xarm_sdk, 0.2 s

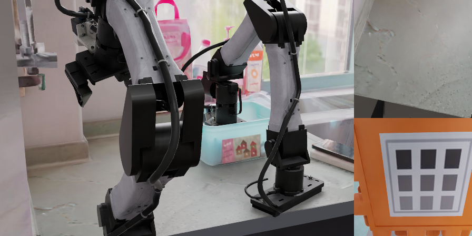R 261 -311 17, -2 1 -100, -31 -95 0, 54. L 133 172 304, 56 -25 -79, -15 -97 20, 92. Camera -646 738 558, 69 -66 -30, -69 -72 0
right.set_servo_cartesian([261.0, -311.2, 16.9, 179.9, 1.2, -18.2])
right.set_gripper_position(504)
left.set_servo_cartesian([133.4, 172.4, 304.2, 165.6, -35.6, -0.5])
left.set_gripper_position(850)

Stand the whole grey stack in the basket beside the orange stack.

right.set_gripper_position(625)
left.set_servo_cartesian([133.4, 172.4, 304.2, 165.6, -35.5, -0.5])
